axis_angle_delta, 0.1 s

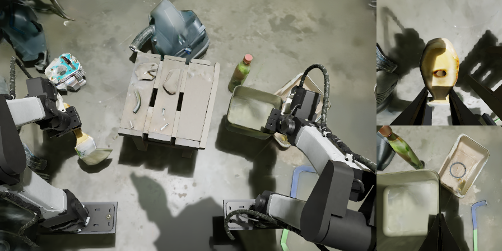R 288 -348 267, 45 -15 -88, -35 -94 -2, 3. L 291 330 195, 18 -3 -98, 41 -91 10, 39. Camera 4 1 1020, 33 -7 -94, -2 -100 7

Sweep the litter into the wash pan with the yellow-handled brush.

right position: 0.2 0.0 8.0; rotation: 0.52 -0.74 0.43 1.5; gripper: 0.0
left position: 3.5 -0.5 5.7; rotation: 0.35 -0.85 -0.39 15.0; gripper: 0.0
